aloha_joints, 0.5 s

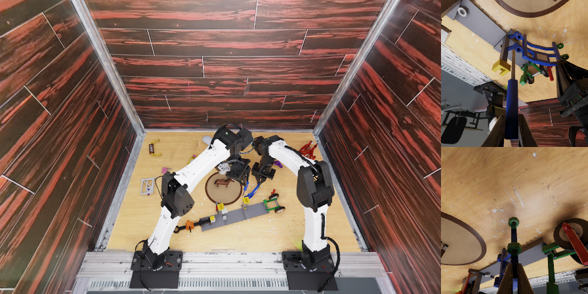R joints 23 120 98 -78 -10 49, 319 -139 91, -23 10 -97, -46 -89 2, 7. L joints -44 125 133 -91 27 -106, 255 -49 216, -25 -38 -89, 86 -51 -2, 13. Camera -114 51 911, 62 0 -78, 0 -100 0
[-0.776, 2.186, 2.323, -1.588, 0.465, -1.852, 0.14, 0.402, 2.089, 1.704, -1.359, -0.181, 0.859, 0.08]

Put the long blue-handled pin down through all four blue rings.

[-0.778, 2.164, 2.305, -1.548, 0.509, -1.871, 0.00, 0.403, 2.083, 1.698, -1.374, -0.195, 0.864, 0.00]
